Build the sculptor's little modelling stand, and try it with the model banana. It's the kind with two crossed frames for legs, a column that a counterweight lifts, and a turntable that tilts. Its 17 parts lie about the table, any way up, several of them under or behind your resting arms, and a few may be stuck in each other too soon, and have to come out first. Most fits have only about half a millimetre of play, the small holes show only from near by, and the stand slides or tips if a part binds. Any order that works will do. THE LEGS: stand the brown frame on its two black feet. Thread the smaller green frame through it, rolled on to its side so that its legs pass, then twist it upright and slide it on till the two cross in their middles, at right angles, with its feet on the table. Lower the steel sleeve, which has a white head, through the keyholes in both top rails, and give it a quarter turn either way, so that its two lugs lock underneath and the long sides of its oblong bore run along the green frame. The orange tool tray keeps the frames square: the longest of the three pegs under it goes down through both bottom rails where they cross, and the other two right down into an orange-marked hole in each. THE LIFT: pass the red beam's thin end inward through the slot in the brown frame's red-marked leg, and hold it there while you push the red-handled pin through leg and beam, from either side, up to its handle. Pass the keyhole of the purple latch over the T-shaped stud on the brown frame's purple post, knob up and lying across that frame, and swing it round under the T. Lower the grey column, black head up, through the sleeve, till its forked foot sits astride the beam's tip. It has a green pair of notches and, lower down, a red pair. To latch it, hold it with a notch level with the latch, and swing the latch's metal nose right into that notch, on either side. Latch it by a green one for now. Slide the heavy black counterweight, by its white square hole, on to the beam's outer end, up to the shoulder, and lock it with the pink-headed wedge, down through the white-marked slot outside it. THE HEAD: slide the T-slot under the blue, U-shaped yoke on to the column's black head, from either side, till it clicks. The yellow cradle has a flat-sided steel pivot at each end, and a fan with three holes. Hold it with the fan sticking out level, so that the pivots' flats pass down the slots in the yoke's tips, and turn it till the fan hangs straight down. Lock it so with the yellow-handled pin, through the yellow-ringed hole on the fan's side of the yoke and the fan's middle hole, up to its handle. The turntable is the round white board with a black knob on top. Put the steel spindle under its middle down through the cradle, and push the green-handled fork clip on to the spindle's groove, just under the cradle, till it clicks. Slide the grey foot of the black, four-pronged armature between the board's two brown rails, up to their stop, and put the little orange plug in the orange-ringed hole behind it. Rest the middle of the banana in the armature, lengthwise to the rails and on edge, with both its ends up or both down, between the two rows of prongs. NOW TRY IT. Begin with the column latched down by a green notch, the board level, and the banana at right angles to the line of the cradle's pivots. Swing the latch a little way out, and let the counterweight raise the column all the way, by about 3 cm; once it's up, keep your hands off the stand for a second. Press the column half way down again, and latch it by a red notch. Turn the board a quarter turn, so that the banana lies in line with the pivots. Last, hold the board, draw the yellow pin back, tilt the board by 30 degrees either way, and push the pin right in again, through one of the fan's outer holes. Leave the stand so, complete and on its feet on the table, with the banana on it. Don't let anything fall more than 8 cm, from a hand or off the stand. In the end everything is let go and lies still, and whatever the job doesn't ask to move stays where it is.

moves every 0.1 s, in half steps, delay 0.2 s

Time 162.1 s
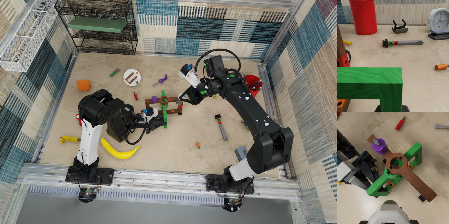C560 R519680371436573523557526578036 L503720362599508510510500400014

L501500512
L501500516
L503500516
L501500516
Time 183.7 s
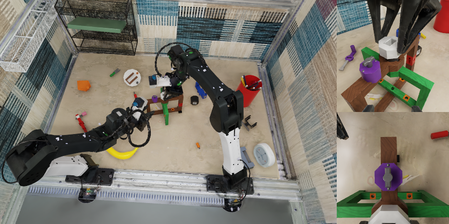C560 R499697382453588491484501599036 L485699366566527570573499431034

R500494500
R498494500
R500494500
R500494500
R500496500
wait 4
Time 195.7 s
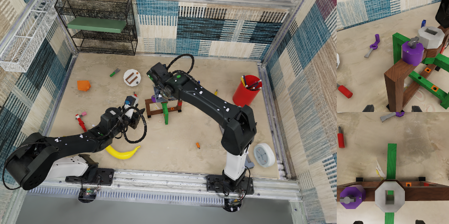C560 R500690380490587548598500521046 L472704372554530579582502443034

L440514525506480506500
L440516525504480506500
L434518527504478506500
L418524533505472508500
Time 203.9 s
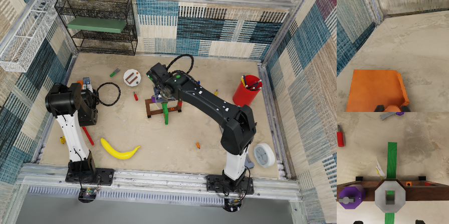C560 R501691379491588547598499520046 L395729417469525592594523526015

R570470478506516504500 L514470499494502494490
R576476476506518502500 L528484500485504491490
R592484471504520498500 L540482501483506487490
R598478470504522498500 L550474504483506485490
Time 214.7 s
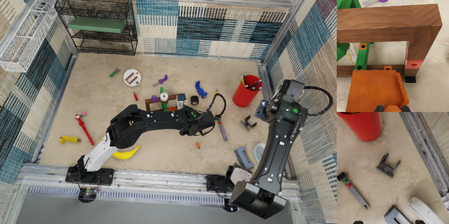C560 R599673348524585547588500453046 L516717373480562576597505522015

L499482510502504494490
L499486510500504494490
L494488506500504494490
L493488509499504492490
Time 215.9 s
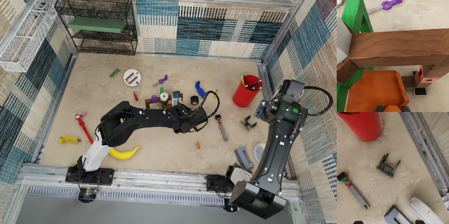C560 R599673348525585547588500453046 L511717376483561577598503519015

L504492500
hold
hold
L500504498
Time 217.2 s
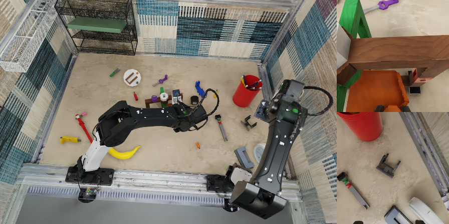C560 R599673348525585547588500453045 L512715376486563577598500518015

L504512502
L502520502
L502528502
L502528502
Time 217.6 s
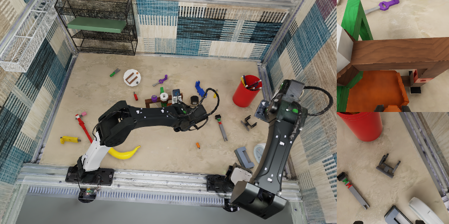C560 R599673348525585547588500453045 L512714376485563576598501519015

L502528502
L500526500
L500524500
L500522500
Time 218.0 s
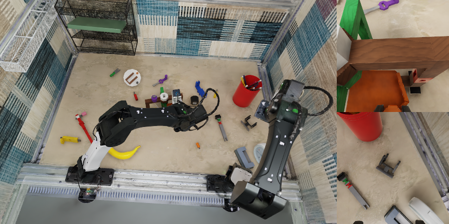C560 R599673348525585547588500453045 L512715376485563576598500519015

L498514500
L500508500
hold
hold
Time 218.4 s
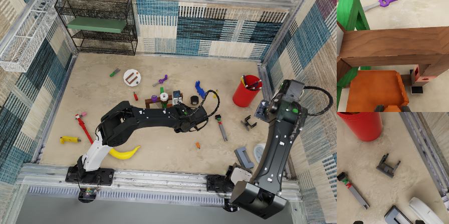C560 R599673348525585547588500453045 L512717376484563576598502519015

hold
L500506500
L500510500
L500514500
L500516498498500498490
L500512498
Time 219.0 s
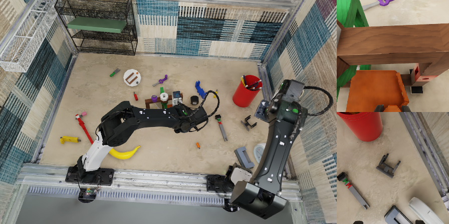C560 R599673348525585547588500453045 L513718376484563576598501519015

L500506500
hold
hold
L500500500500496498490
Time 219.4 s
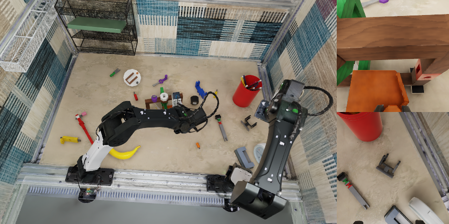C560 R599673348525585547588500453045 L512720376484563576598501519015

L500500502502492498490
L500498502502492498490
hold
L500494500
L502492500
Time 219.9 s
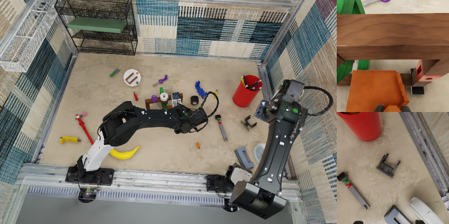C560 R599673348525585547588500453045 L513721376483563576598500522015

L502492500
L502492500
L502492500
L502494500
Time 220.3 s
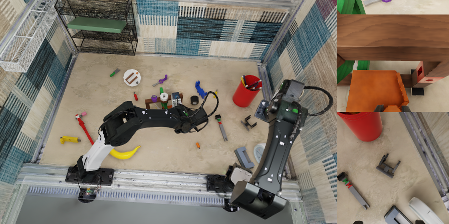C560 R599673348525585547588500453045 L513721377482563576597499523015

L502496500
hold
hold
L500500500500502502490
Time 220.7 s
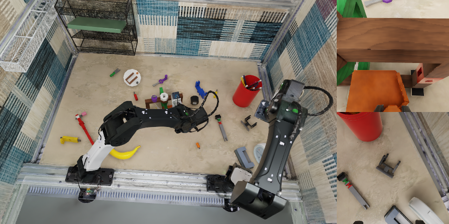C560 R599673348525585547588500453045 L513720377482563576597499524015

L500500500
L500506500
L500512500
L500516500
L500522500
L500520500
L498518500
L498516500
L498514500
L500514498
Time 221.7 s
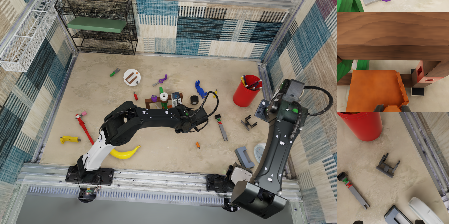C560 R599673348525585547588500453045 L513721377482563576597500523015

L500514498
L500510498
L498508500
L498504500
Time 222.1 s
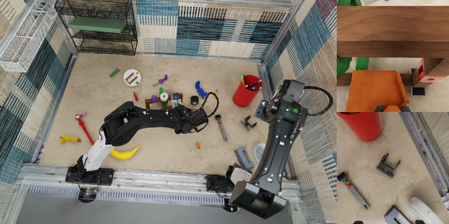C560 R599673348525585547588500453045 L513722377482563576597500523015

hold
hold
hold
L499500492498506500490
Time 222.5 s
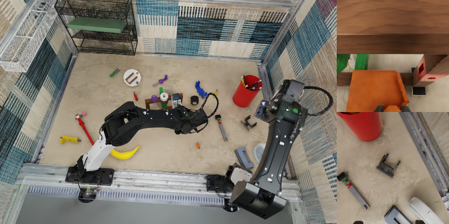C560 R599673348525585547588500453045 L513723377482563576597500523015

L499500486498512500490
L496500480498516500490
L496500476494516498490
L496500474494518498490
L494500474492518499490
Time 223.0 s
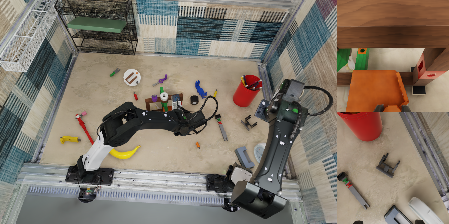C560 R599673348525585547588500453045 L512723376486560579598500518016

L494500472492520501490
L494500470490520501490
L494500470490520501490
L493500468490522501490
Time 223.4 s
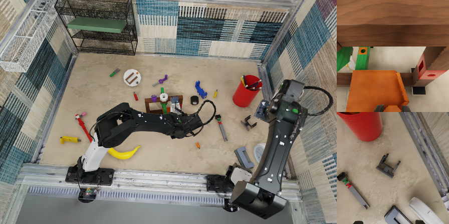C560 R599673348525585547588500453045 L511723374491559580599499511016

L496500472490518501490
L498500472490518501490
L498500472490520501490
L498500472488518501490
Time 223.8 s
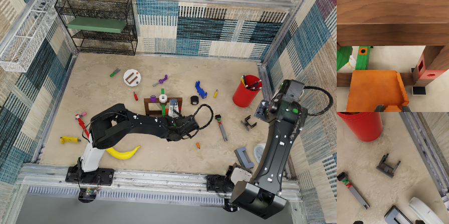C560 R599673348525585547588500453045 L510723372497559581600500504016

L500500476488514499490
L503500482490510499490
L501500482490508499490
L501500484490508499490
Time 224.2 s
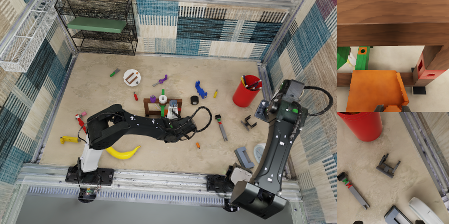C560 R599673348525585547588500453045 L509723370500559581600501499016

L501500484490506499490
L501500486490506499490
L503500488492504499490
L503500492
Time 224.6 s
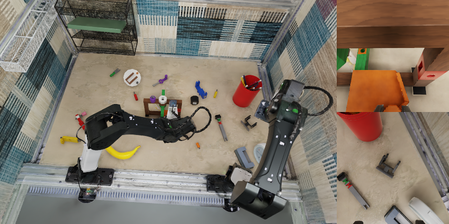C560 R599673348525585547588500453045 L509723369502561579600501497016

L502500496
hold
hold
L502498500500500500514
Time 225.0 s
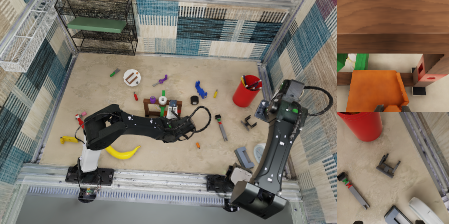C560 R599673348525585547588500453045 L509723368503563578600501495016

L500498500500500500510
L500498500502500500508
L501490510506496498500
L499486514508494495500
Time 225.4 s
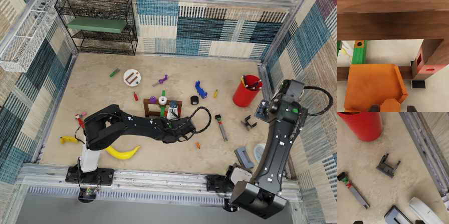C560 R599673348525585547588500453045 L509724367504565576600502494026

L501484514508494495500
L502478506508496497500
L502472496508496497500
L500454474508498499500
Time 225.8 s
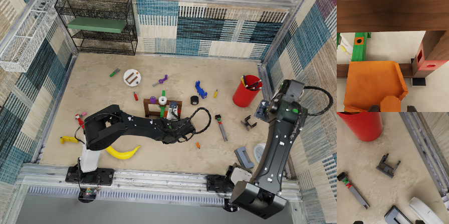C560 R599673348525585547588500453045 L509725366504566575600502494025

L498438452506498500500
L499444460506498500500
L499460482506496500500
L492480501504494502500
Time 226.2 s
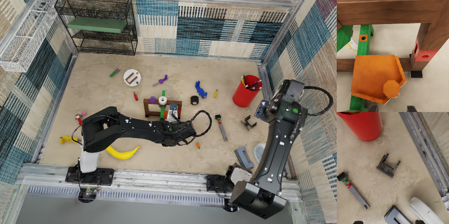C560 R599673348525585547588500453045 L509720361504564577600502493025

L491492509502496502500
L495492508
L497490508
L497490508
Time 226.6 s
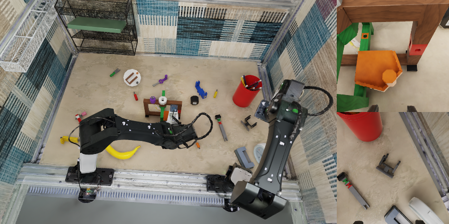C560 R599673348525585547588500453045 L509718359504564577600501493025

L498490506
L500492504
L502492502
L502496500
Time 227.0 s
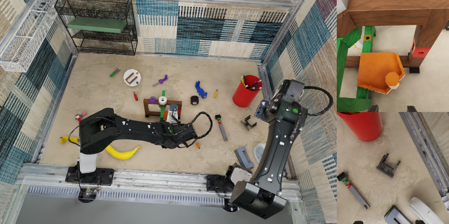C560 R599673348525585547588500453045 L509717360503563577600502494025

hold
hold
hold
L505470492502498494511
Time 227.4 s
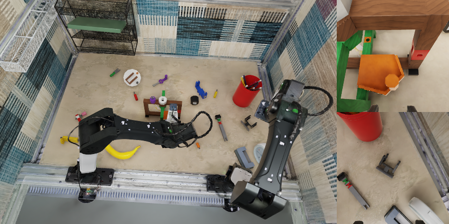C560 R599673348525585547588500453045 L509716360503563578600501495025

L509438483505496488511
L503402482505494482506
L494384480506492477500
L465386495503488482500
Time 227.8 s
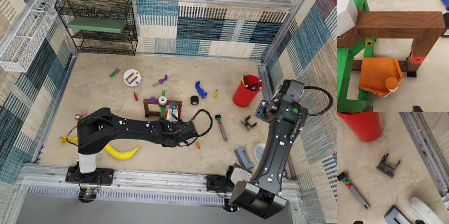C560 R599673348525585547588500453045 L509711360504562578600498496035

L441396511499484486500
L426426522496482496500
L418452531492482503500
L420472532491486507500
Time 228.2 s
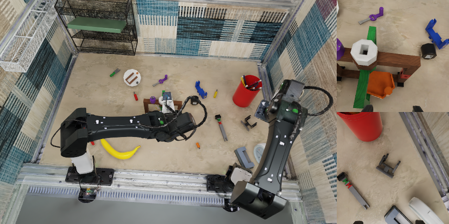C560 R599673348525585547588500453045 L506690360509558581599484501035

L447494516491492509500
L451500516487494507500
L447502518485496509500
L432500530485494509500
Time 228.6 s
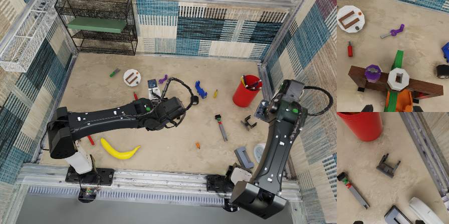C560 R599673348525585547588500453045 L494682366500559581598484511035

L451500520486496505500
L453506516485498507500
L449516516483500509500
L434518523481496510500
